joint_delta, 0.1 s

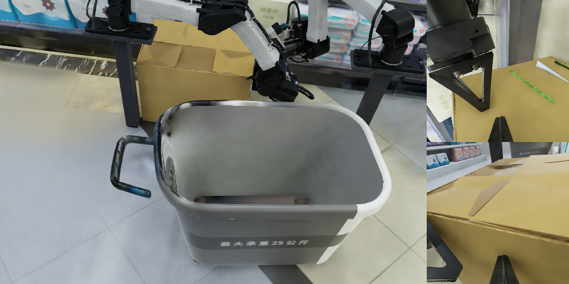R joints 41 177 69 81 -70 -19, 184 -30 239, -39 91 -15, 92 38 -12, 0. L joints -93 184 134 -60 -66 -18, 130 -44 234, 92 9 -38, -39 3 -92, 0. Camera -1044 0 1203, 64 6 -76, 14 -99 4

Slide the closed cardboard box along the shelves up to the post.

R540512526532538527500 L492506443442507487500
